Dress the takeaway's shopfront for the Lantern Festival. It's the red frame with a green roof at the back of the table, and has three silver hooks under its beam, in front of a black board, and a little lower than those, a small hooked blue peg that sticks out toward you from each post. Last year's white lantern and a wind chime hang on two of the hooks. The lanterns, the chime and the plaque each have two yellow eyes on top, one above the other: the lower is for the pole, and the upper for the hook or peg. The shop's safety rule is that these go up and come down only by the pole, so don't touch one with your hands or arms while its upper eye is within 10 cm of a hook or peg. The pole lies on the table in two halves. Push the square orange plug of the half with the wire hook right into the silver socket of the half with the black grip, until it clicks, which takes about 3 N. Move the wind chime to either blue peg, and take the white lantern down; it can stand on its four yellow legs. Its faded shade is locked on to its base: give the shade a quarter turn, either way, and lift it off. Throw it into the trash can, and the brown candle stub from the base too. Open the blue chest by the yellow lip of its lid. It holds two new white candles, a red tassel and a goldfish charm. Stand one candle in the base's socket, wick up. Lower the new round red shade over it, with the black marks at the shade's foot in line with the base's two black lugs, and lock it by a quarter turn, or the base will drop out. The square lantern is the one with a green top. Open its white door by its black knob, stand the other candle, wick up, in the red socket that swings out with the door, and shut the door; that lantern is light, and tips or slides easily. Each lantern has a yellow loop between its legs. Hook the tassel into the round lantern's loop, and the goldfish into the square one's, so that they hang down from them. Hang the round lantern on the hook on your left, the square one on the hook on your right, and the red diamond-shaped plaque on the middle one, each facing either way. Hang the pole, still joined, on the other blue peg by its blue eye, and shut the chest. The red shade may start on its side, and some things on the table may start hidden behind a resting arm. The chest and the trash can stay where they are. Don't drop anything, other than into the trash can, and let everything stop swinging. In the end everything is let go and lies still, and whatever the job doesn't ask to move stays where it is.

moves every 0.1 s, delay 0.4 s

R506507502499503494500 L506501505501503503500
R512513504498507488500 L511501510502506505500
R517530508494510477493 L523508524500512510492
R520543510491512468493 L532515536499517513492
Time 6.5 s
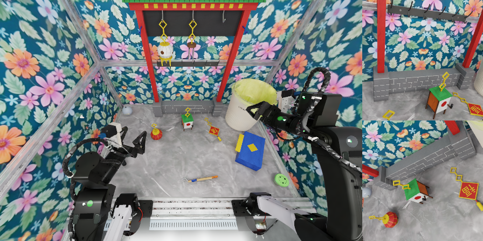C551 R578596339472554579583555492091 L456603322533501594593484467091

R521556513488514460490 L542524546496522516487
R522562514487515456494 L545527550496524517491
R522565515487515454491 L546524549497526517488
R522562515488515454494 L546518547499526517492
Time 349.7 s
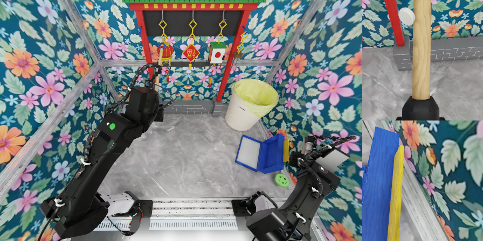C551 R647645313553565555584470455000 L473595348504549587600503494024

L500505492499502500490
L500504492
L500504493
L502503496
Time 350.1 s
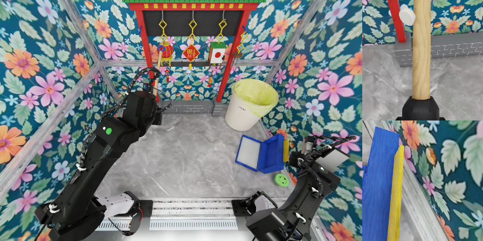C551 R647645313553565555584470455000 L471596345504549587600503493024

L503504499
L503504501
L503504501
L503504501
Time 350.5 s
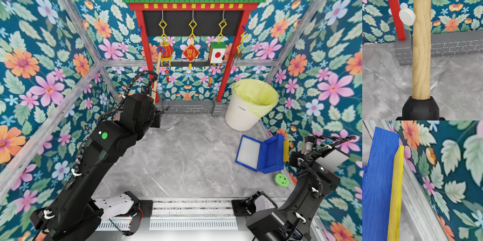C551 R647645313553565555584470455000 L470597342505549587600503492024

L503504501
L502504501
L502503501
L501502501
L501501501
hold
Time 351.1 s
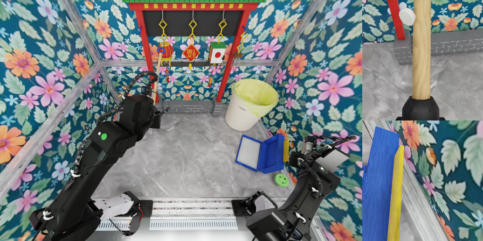C551 R647645313553565555584470455000 L471597342506549587600503492024

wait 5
R504502500500498499500 L497499492501499499490
R509504501500496498500 L495498483502498499490
R514509497500498499500 L496491480508499497490
R516513495500500500500 L495481479515500494490
R511511497 L489478503526499493490
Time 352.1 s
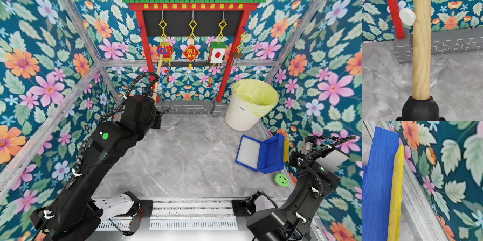C551 R647645313553565555584470455000 L471598342506550586600503492024

R506506500 L486477527535498492490
R503506504502498497500 L482485546540496493490
R502510506503499496500 L483486554543497494490
R500518506503499497500 L485483554546499494490
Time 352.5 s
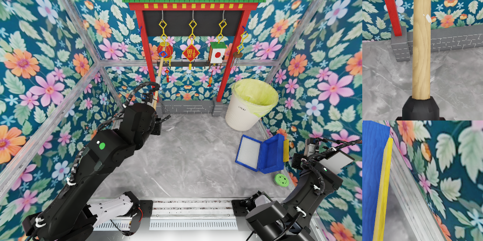C551 R650647311552566554584470455000 L471599336508546588599502489024

R499520506503500497500 L485475550550500493490
R498520505502501498500 L486471547551500493490
R498520503501502499500 L484475546551499494490
R494511503501504500500 L486483544543500496490
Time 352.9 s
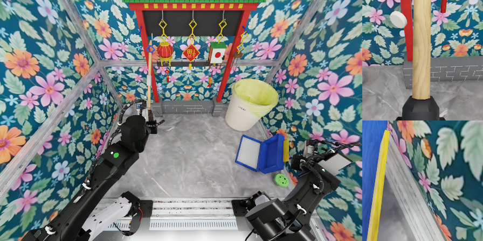C551 R651651311552566554585470456000 L463609349501523597600502499024

R490503503501505501500 L489487541535500498490
R484494507502505501500 L493482536530501500490
R481492506502506502500 L499473529526503501490
R480492506502507503500 L501462528525503501490
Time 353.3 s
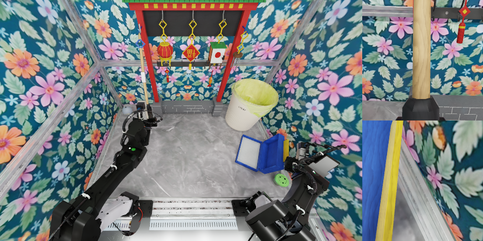C551 R649659312550567554585471457000 L458615367496494600600498503024

R479491507503507503500 L502458531524503501490
R474491510503508504500 L502464533521503501490
R470490513504508504500 L502474534518503502490
R466493516505508504500 L501482531513502502490
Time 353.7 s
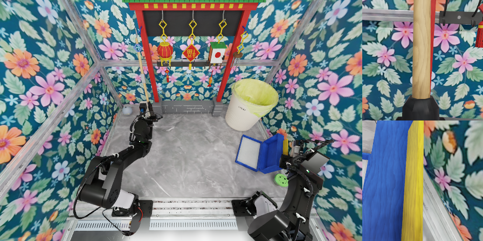C551 R644657316551566555585471456000 L454624382494478597600497505024

R465495517506509504500 L501485527511501503490
R466498519507509504500 L502485515508501503490
R467500520508509504500 L502484506507502503490
R469504521508509503500 L501485500506502503490
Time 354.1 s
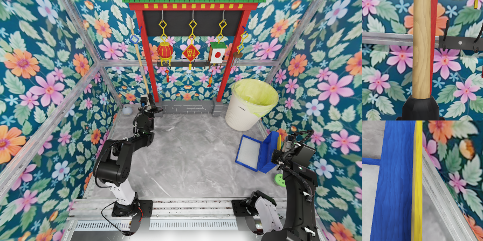C551 R633655321550566556585474455000 L454619395494464593600495505024

R469507522509508502500 L501486500505502503490
R469512523509508502500 L501487500505502503490
R470515524510507502500 L501488501504501503490
R472524522508506503500 L501490501503501502490
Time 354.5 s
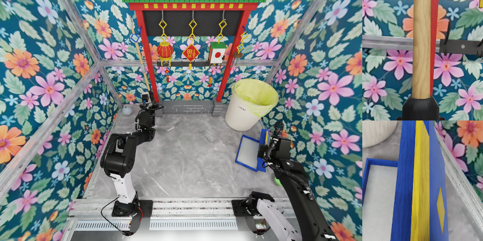C551 R619656329546566559587478456000 L454618400494460591600495504024

R474531519507505502500 L502495501
R481528514506504502500 L501501501
R487524511505504501500 L500503501
R493518508505504501500 L500503501
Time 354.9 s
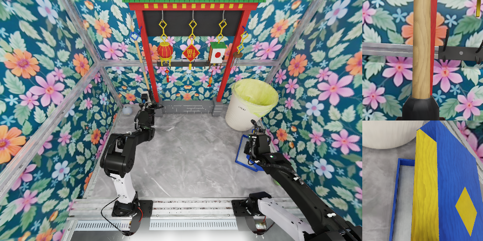C551 R606662336545566561588481456000 L454616400495457590600496503024

R495517507505504500500 L500502500
R496518505504503500500
R497518504504503499500
R498518502502503499500
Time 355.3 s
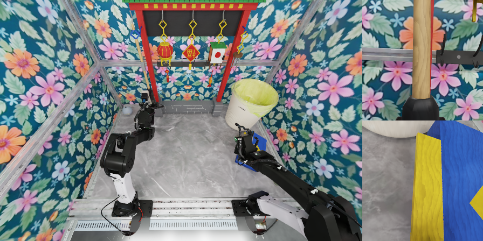C551 R598672340543567561588483456000 L455615400496456590600497503024

R499518500501502498500
R501513499501502498500
R502507498501502498500
R503504498501503498500
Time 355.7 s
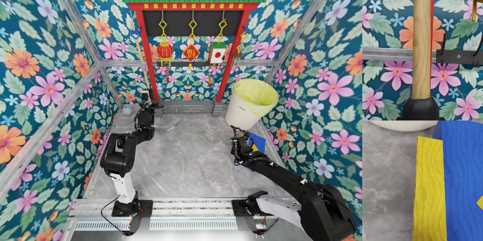C551 R596678341543567561588484456000 L455615400496456590600497503024

R503504497501503498500
R504497495501502498500
R505490492
R506473493504502499500
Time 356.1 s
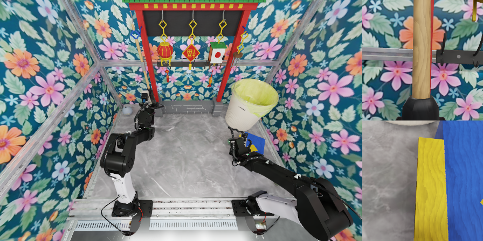C551 R595681342543567561588484456000 L455615400496456590600497503024

R507459494507503500500
R505454499510503501500
R504455503510503502500
R505473501506503500500
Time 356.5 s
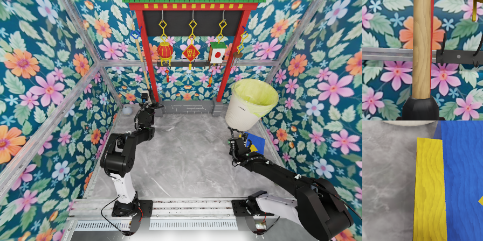C551 R595680341543566561588484455000 L455615400496456590600497503024

R505486499502502499500
R504494498
R504494498
R504494499
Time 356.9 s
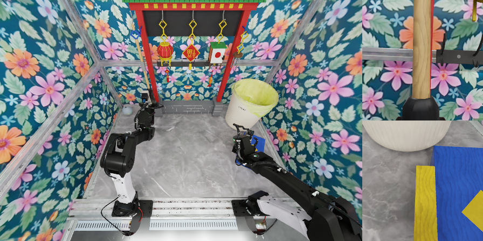C551 R595667341541561568588492454000 L455615400496456590600497503024

R504493500502502499500
R503493500502502499500
R503493501
R502495501
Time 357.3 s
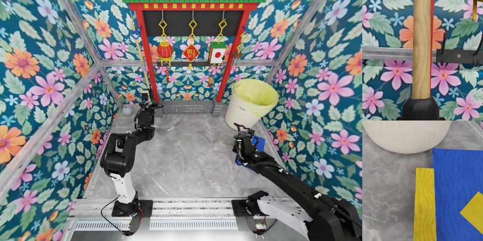C551 R595667341541561567588491454000 L454615400496456590600497503024

R501498500
hold
hold
hold
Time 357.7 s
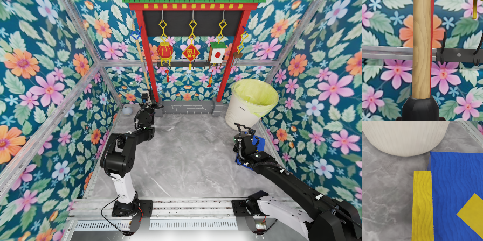C551 R596665341542560568588491453000 L454615400496456590600497503024

hold
L503498502501501500490
L505498504
L506497505
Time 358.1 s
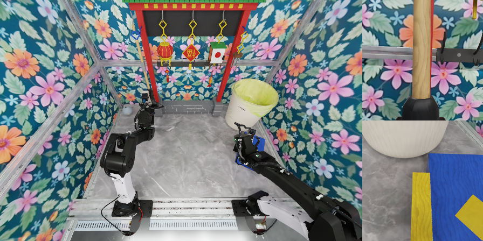C551 R596665341543560568587491452000 L454615400496456590600497503024

L505497507502501500490
L506496510
L506497510
L506497510503501500490
L506496510
L505496509
L504496506
L504496504
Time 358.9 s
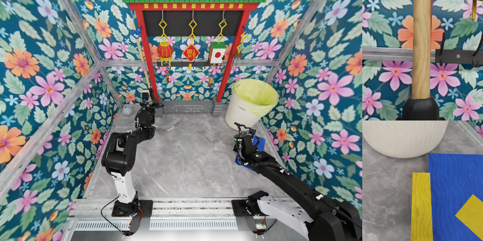C551 R596665341543560568587491452000 L455615402497456590600497502024

L504497504
L503497504
L503497504
L502497502
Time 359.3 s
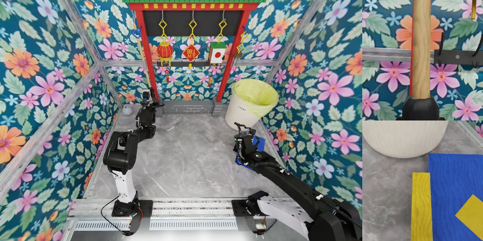C551 R596665341543560568587491452000 L456615403497455589600497502024

L502498501
L501498500
hold
hold
hold
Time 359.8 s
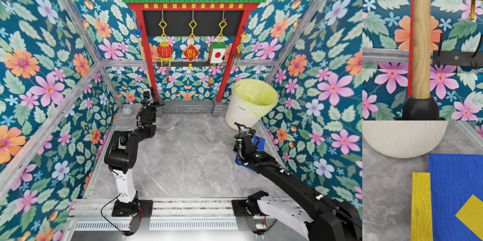C551 R596665341543560568587491452000 L456615404497454589600497502024

hold
hold
hold
hold
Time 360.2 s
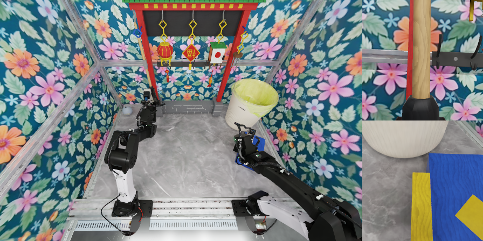C551 R596665341543560568587491452000 L457614404497454589600497502024

hold
L497501504
L495501508501499500490
L496501512
L498502513501499500490
L497502513
L497501513501499500490
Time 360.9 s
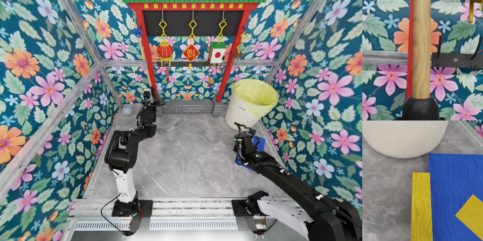C551 R596665341543560568587491452000 L457614405497453588600497502024

L496501514501499499490
L495502514
L495505514501499500490
L494507513
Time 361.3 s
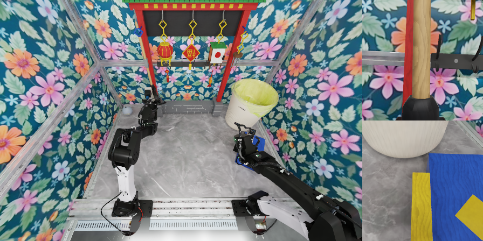C551 R596665341543560568587491452000 L457614409497451587600496502024

L494507510
L494508507
L495506505498499500490
L495506505
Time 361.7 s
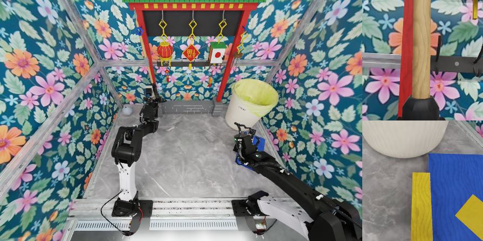C551 R596665341543560568587491452000 L458614413497449586600496502024

L494508503
L494510501497499500490
L494510499496499500490
L494509499497499500490
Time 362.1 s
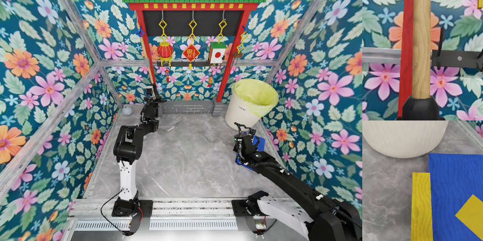C551 R596665341543560568587491452000 L458616415496450586600496502024

L494509499497499500490
L494507499
L494507499
L494507499
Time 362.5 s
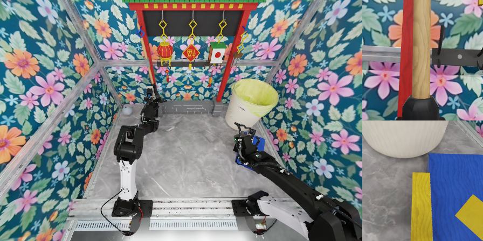C551 R596665341543560568587491452000 L458617415496450587600496502024

L495505499
L496500499
L498497499
L500497498
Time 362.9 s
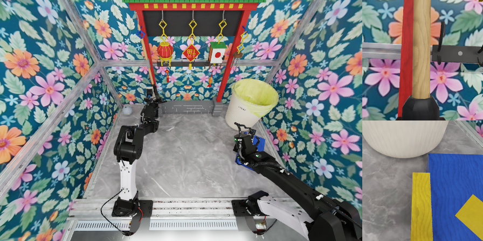C551 R596665341543560568587491452000 L457618415496451587600496502024

L500496498
L500496498
L500495499
L500494499
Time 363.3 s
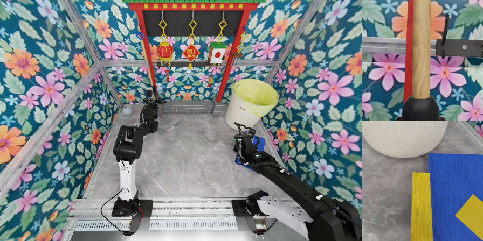C551 R596665341543560568587491452000 L456620415496453588600497503024

L500495499
L500495499
L500496499
L500497499
hold
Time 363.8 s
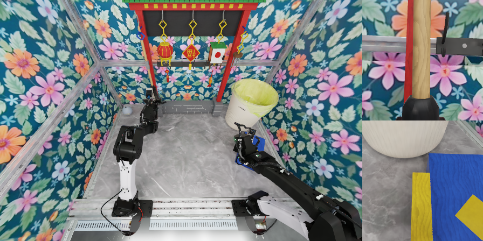C551 R596665341543560568587491452000 L456620415496453588600497503024

hold
hold
hold
hold
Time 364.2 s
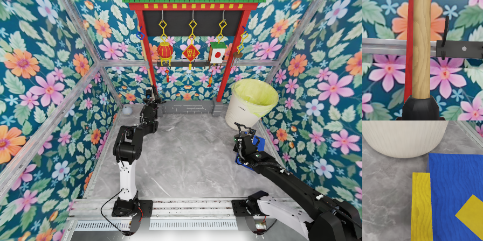C551 R596665341543560568587491452000 L456619415496453588600497503024

L500500500500500500533
L500500500500500500533
L500500500500500500527
hold
L500503501
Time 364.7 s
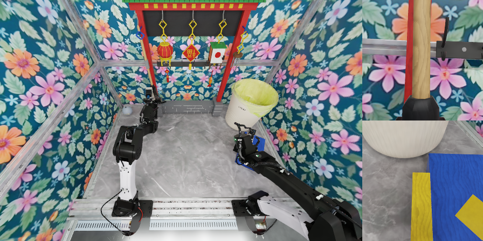C551 R596665341543560568587491452000 L456619415496452588600496503027

L500503501
L501503501
L501503501
L500503501
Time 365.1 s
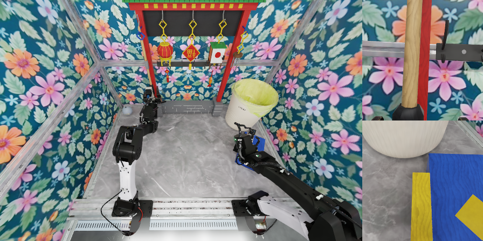C551 R596665341543560568587491452000 L456618414496452588600496503056

L500503501
L501503501
L500503501
L500503501
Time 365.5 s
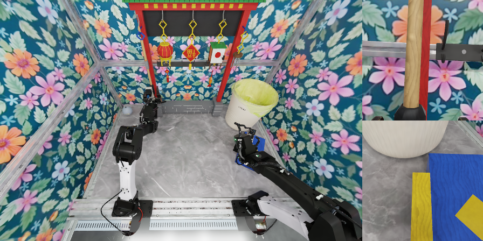C551 R596665341543560568587491452000 L456618414496452588600496503056

L501503501
L500503501
L501503501
L500503501
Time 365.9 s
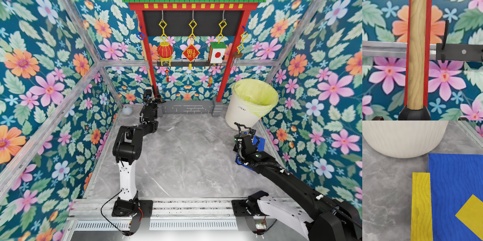C551 R596665341543560568587491452000 L456618414496452588600496503056

L500503501
L500503501
R496498495500500500514 L502504492497500501500
R493496490500500500509 L504506484494500501500
R488490486501500500525 L504506469491500502500
R485484484502500500517 L504495458491500501500
R487481485502501500511 L504486456493500501500
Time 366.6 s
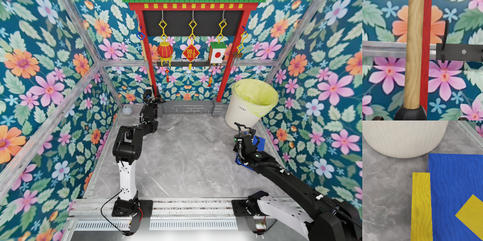C551 R596665341543560568587491452001 L456619414496452588600496503056

R488478488504502500520 L505485458495500501500
R490479490504502500520 L505493465494500502500
R491482491503501499512 L503503470492500502500
R494483492503502499500 L503504476492500502500
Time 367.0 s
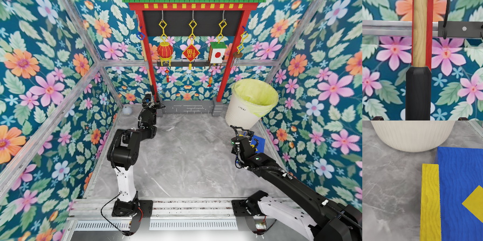C551 R590663337539560570590493456026 L455624406496463593600498504056

R497485494503502499500 L503502481494500502500
R497486496503502499509 L504499484496500502500
R498487498503501499509 L504498486497500502500
R497487499503501499505 L504498487
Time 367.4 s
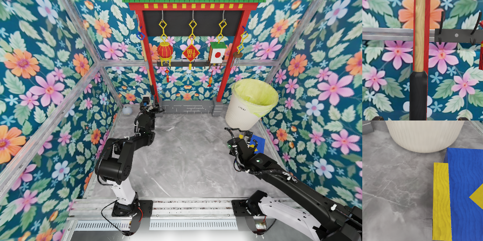C551 R585658335536559572591496458046 L456621394496467594600498504056

R497488500503500499500 L504496488
R497488500 L504495488
R497488500503500499500 L504495488
R497488500 L503495488500501501500
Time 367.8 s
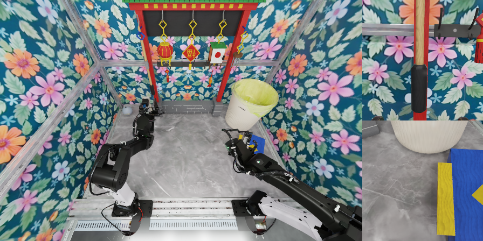C551 R583656333535558574591497459055 L456621389496471596600499504056

R499489500 L503496491
R501491501 L503497494
R502492501 L503497496
R502493501 L503497496
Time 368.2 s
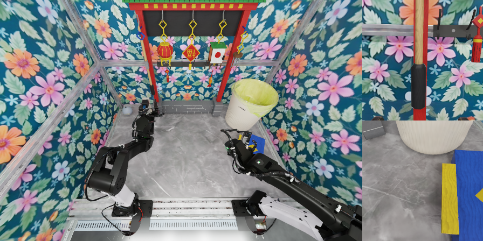C551 R581655333533557575592498461055 L456621387496472596600499504056

R502493501 L503497496
R502493501 L503498496
R502494501 L503497497
R502497500 L502498498
hold
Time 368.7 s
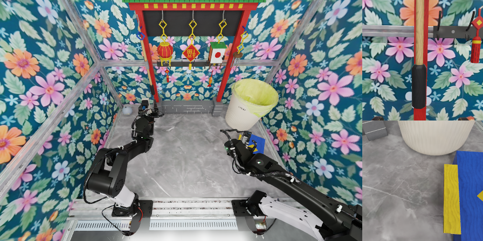C551 R580654333533557575592499461055 L456620386496472596600499503056

hold
hold
hold
hold
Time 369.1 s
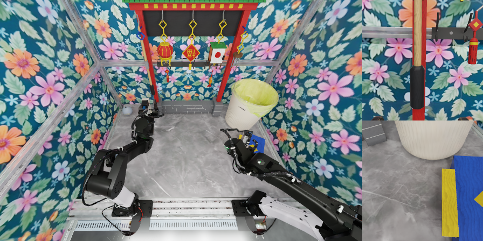C551 R581652333534555576592498460055 L457620385497471596600499503056

hold
hold
hold
hold
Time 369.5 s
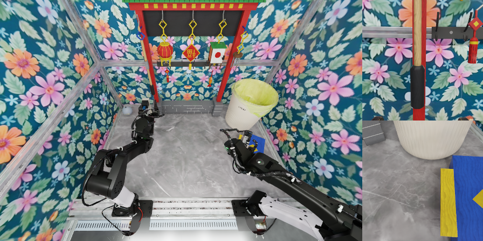C551 R581652333535555576591498460055 L457620385497472596600500503056

hold
hold
hold
hold
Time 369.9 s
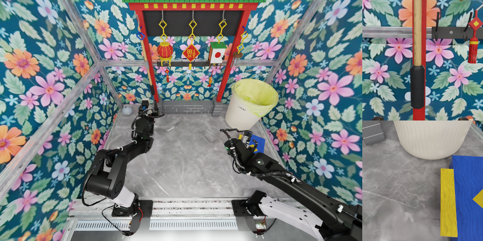C551 R581652333535555576591498460055 L457620385497472596600500503056

hold
hold
hold
hold
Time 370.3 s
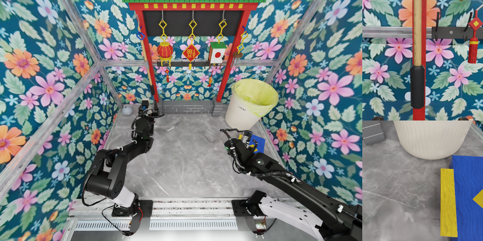C551 R581652333535555576591498460055 L457620385497472596600500503056

hold
hold
hold
